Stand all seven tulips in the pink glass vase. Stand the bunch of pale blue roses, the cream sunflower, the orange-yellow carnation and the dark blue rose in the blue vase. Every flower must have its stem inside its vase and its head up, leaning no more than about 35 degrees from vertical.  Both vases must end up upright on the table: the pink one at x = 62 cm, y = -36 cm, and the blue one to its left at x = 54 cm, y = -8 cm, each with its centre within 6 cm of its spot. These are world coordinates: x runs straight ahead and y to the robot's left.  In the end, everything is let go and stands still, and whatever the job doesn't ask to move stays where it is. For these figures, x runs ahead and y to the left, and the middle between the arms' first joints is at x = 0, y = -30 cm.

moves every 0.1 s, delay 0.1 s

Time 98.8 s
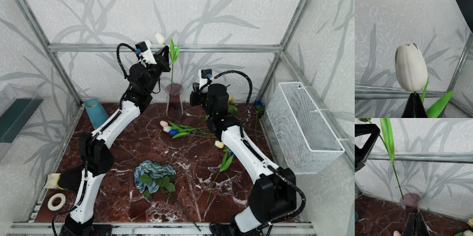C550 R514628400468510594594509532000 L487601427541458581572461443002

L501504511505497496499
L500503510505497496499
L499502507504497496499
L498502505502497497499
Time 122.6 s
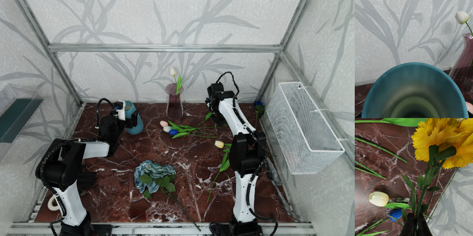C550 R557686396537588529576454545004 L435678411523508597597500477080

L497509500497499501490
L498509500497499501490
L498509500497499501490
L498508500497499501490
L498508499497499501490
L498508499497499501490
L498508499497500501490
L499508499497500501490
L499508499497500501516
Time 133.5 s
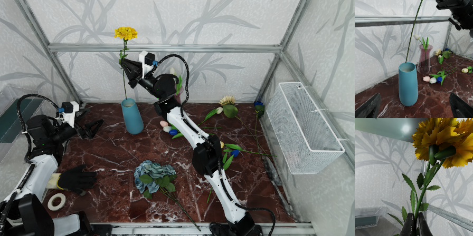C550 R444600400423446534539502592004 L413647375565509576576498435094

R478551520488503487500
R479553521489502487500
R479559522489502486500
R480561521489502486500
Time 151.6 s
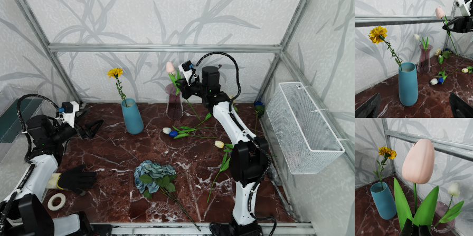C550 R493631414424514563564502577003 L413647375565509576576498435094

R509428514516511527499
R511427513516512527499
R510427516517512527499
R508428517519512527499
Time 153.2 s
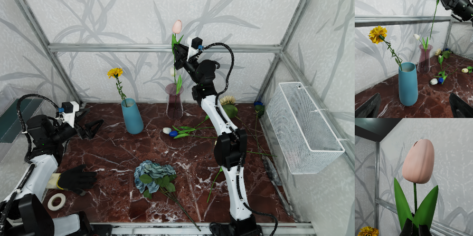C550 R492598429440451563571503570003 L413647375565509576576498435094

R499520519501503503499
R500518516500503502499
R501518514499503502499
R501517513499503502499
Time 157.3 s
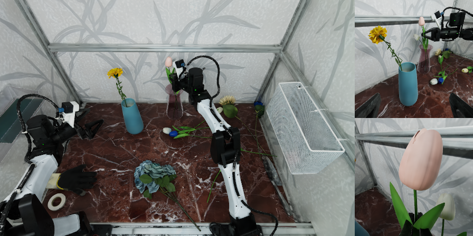C550 R486649442433513573574502568003 L413647375565509576576498435094

R504536499487499487500
R503541502487499489500
R502550504487500491500
R502554505488500493500
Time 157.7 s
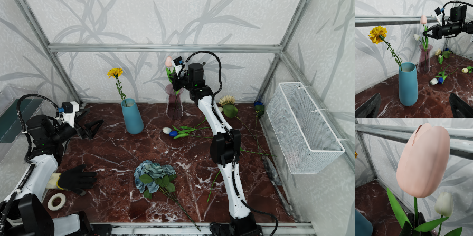C550 R486648440433521571573499568003 L413647375565509576576498435094

R502552505490500494500
R502548505492500496500
R502542505493500497500
R502534504495500498500
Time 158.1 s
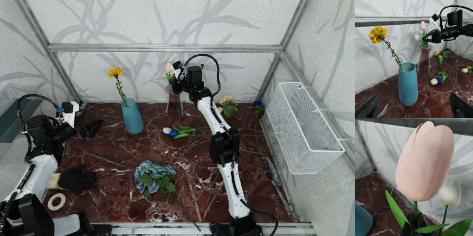C550 R486658440434529569573501569003 L413647375565509576576498435094

R502520504
R502516504
R502511504
R502511504
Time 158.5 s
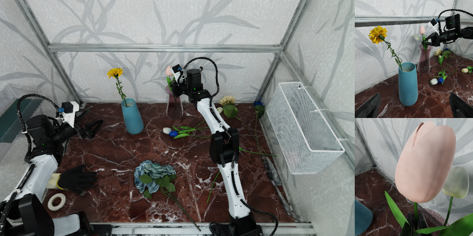C550 R486661440434530569573502569003 L413647375565509576576498435094

R502511504
R502511504
R502511503
R502509503
R502509503
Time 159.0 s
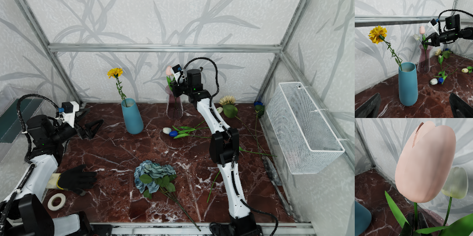C550 R487661441434530569573501568003 L413647375565509576576498435094

R501507502
R500507501
R500505500
R500503500
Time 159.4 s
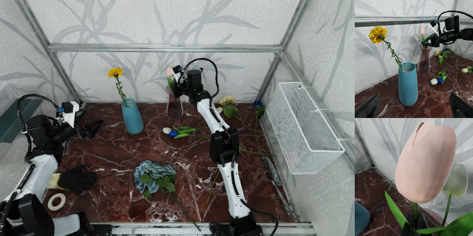C550 R487662441435530569573501568003 L413647375565509576576498435094

R500503500
R500503500
R500502500
hold
hold
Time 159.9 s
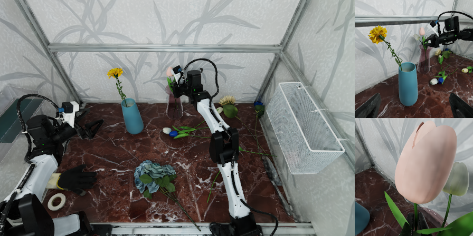C550 R487663441435531569573501568003 L413647375565509576576498435094

hold
hold
hold
R500499499499500500521
R500499499499500500521
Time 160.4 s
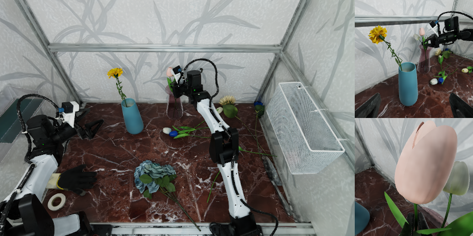C550 R487664441435531569573502568011 L413647375565509576576498435094

R500498499500500500513
R499496500
R499495500
R499495500
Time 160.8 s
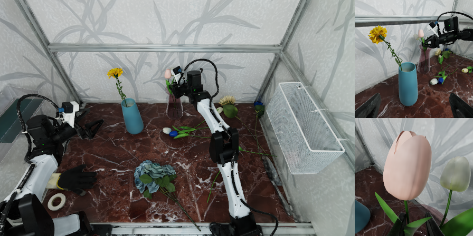C550 R487664441435532569573502568024 L413647375565509576576498435094

R500494498
R502493497
R507490491
R513487484
R523483473501498499500
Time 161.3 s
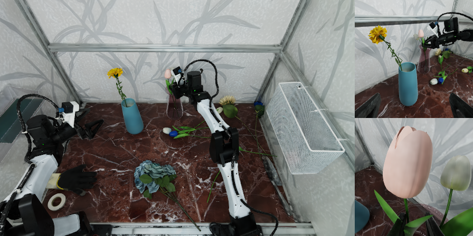C550 R488665440435532569573502568024 L413647375565509576576498435094

R530483466501497498500
R528481469502496498500
R522484472503491494500
R515487474504485490500
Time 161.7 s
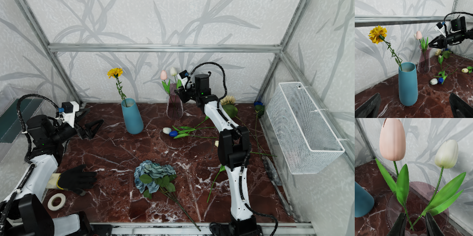C550 R498665433435536567572502569024 L413647375565509576576498435094

R511496468502480486500
R511501463501478483500
R513511458499477481500
R514521454497477481500
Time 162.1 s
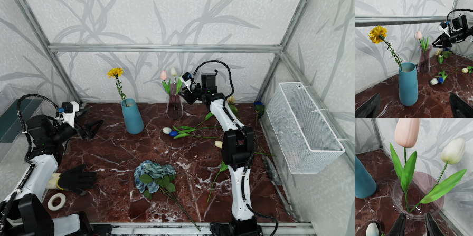C550 R502668427430545556558491581024 L413647375565509576576498435094

R512524453498477482500
R510522455500477483500
R506514462500481488500
R505517462500481488500
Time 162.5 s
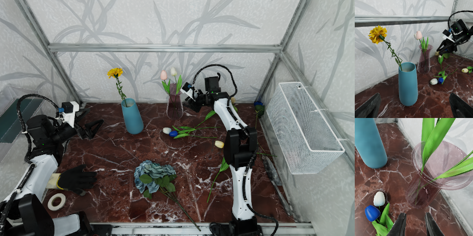C550 R506678418430559541539484590024 L413647375565509576576498435094

R505522462499481487500
R504519467498484490500
R504523468497483489500
R504530468497482486500
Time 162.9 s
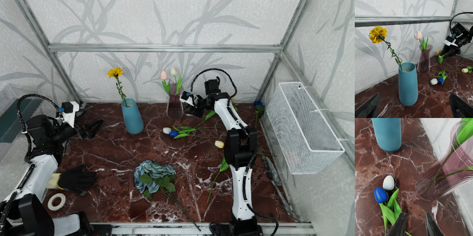C550 R507684411432566531523479595024 L413647375565509576576498435094

R503536469496480484500
R502539472496480483500
R502533477495484486500
R499529477495485486500
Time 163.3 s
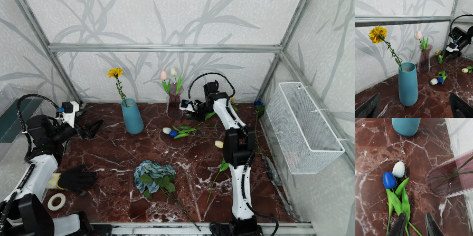C550 R510693407437575520504477597024 L413647375565509576576498435094

R497523478495485487500
R496519480496486488500
R498518480495489490500
R499518479493490490500
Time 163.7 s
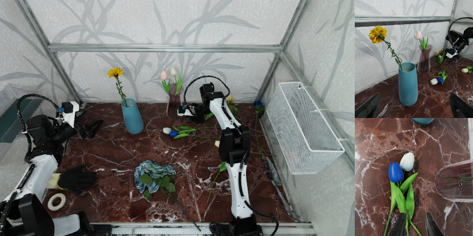C550 R508697405443581514490476597024 L413647375565509576576498435094

R500516481493491491500
R499515483494491491500
R498516481493491491500
R498516480493491491500
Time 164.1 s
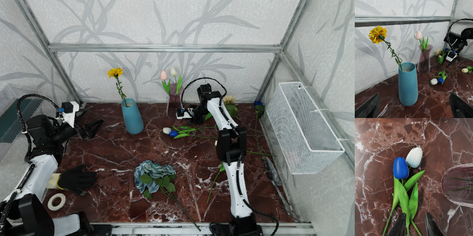C550 R509700404449585510481478596024 L413647375565509576576498435094

R498514481493492492500
R499511481493495494500
R500508483493497496500
R500506484493498497500
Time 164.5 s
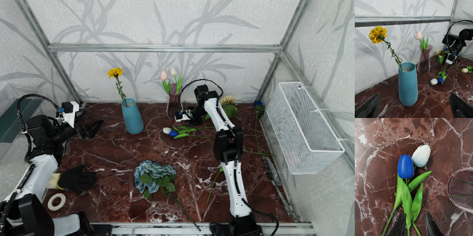C550 R508702403452588507475479595024 L413647375565509576576498435094

R500505485494498498500
R499505485494498498500
R499505487495498499500
R499504489495499499500
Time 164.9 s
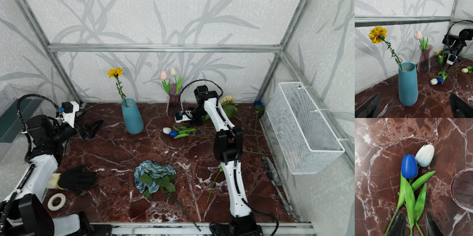C550 R508703401453588504474482595024 L413647375565509576576498435094

R500503493497500499500
R500500497
hold
R500498501
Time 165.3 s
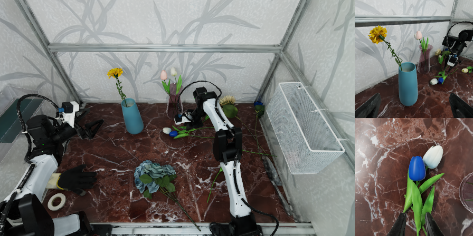C550 R508705399454589500473486595024 L413647375565509576576498435094

R500496502
R500496502
R499494503
R499494503
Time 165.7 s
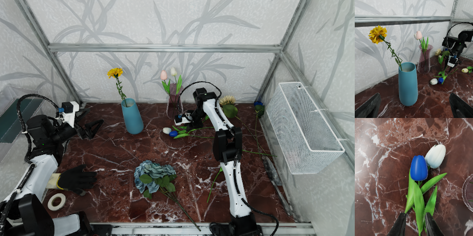C550 R508706399455589500473487595024 L413647375565509576576498435094

R499493503
R500494502
R500494502
R500494501
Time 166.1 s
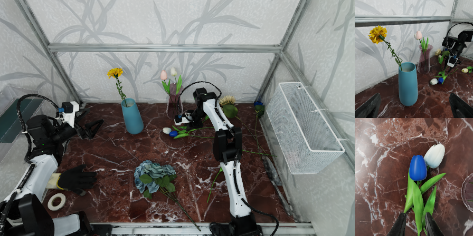C550 R508705399454589500473486595024 L413647375565509576576498435094

R500494501
R500494501
R500495500
R500496500
R500497500
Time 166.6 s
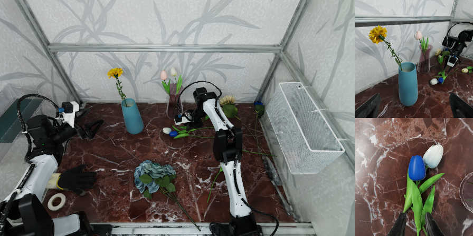C550 R508704399454589501473485595024 L413647375565509576576498435094

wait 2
R500503500
R500502500
R498505500
R496509500
R491518500
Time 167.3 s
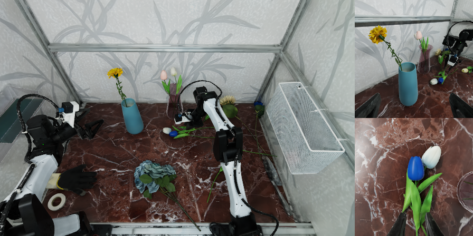C550 R508704400454589502474484595024 L413647375565509576576498435095

R487525500
R489521500
R489518503
R492517504
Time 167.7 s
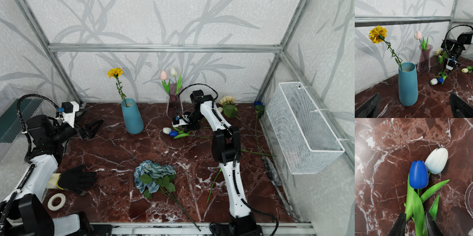C550 R504709399454589501473485595024 L413647375565509576576498435095

R493518503
R494517502
R495514502
R496513502
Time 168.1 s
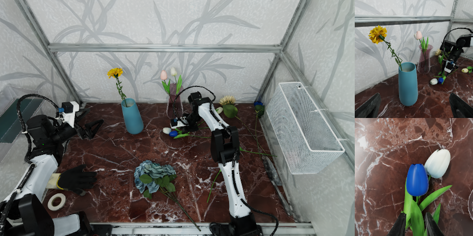C550 R502712399454589502473484595024 L413647375565509576576498435095

R496515501
R496518500
R496520499
R496519499
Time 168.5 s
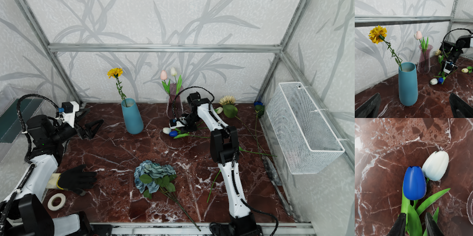C550 R501713400454589503473483595024 L413647375565509576576498435095

R498518499
R500517498497501499500
R500517498497501499500
R501517497496501499500
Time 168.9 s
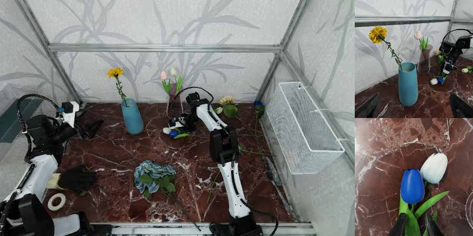C550 R500714400453588504474482595024 L413647375565509576576498435095

R501516497497500499500
R501515497497500499500
R501514497497500499500
R500512498
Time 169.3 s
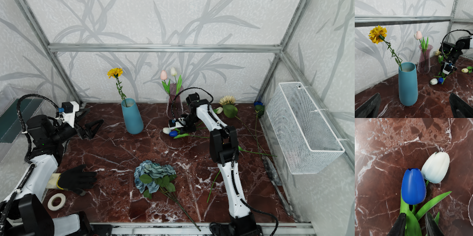C550 R500715400454589503474483595024 L413647375565509576576498435095

R500510498
R500506499
hold
R500498501
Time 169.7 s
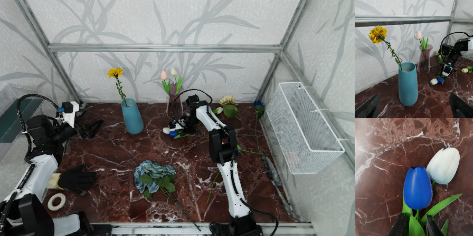C550 R500718399454589501474485595024 L413647375565509576576498435095

R500498501
R500498501
R500498501
R500498501
R500498501
R500498501
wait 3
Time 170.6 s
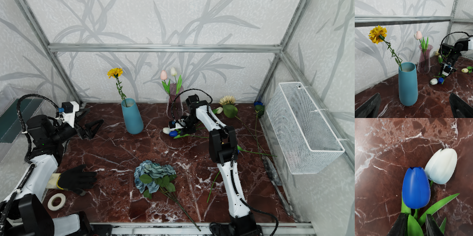C550 R500718400454589502474485595024 L413647375565509576576498435095

hold
hold
R500500499500500500477
R500500500500500500477
R500500500500500500491
